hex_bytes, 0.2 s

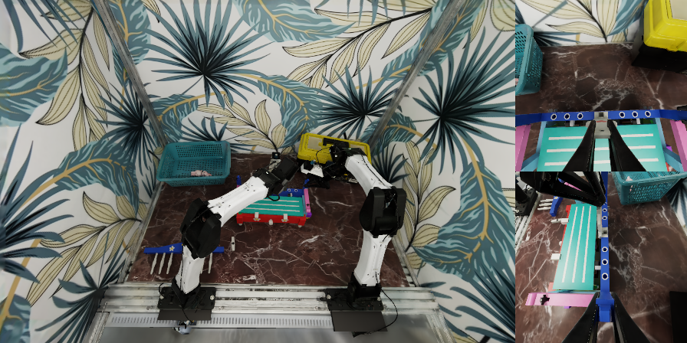R 232 733 530, -69 72 3, 5 1 100, 18. L 81 700 526, 4 73 69, 100 0 -6, 17. Camera 893, 2 78 63, 100 -2 0

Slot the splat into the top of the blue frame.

800800800800800800FFF82E7FB81A8118087FAFFF
